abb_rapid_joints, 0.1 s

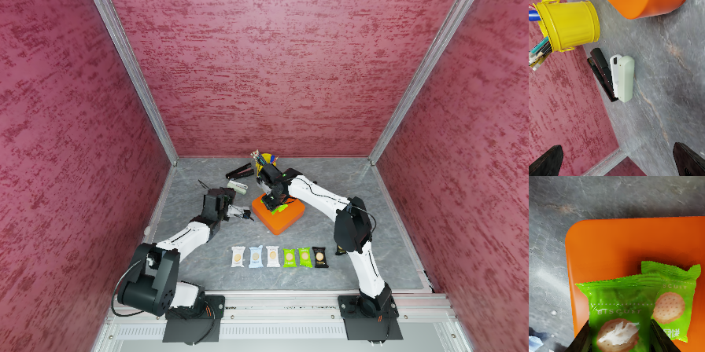R joints 43 127 115 -61 2 4, 369 31 103, 22 16 -96, 62 -79 1, 41. L joints -15 79 36 10 -3 98, 383 215 127, 82 -15 -55, -50 27 -82, 91. Camera -131 74 893, 64 -1 -77, -1 -100 1
T_ROB_R: MoveAbsJ [42.7,127.5,114.8,-61.5,1.7,4.4], vmax, fine, tool0;
T_ROB_R: g_MoveTo 41.0;
T_ROB_L: MoveAbsJ [-14.8,78.8,36.0,9.6,-3.4,97.5], vmax, fine, tool0;
T_ROB_L: g_MoveTo 91.1;

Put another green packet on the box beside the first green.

T_ROB_R: MoveAbsJ [43.0,129.4,112.8,-59.4,0.5,3.9], vmax, fine, tool0;
T_ROB_R: g_MoveTo 39.0;
T_ROB_L: g_MoveTo 91.8;
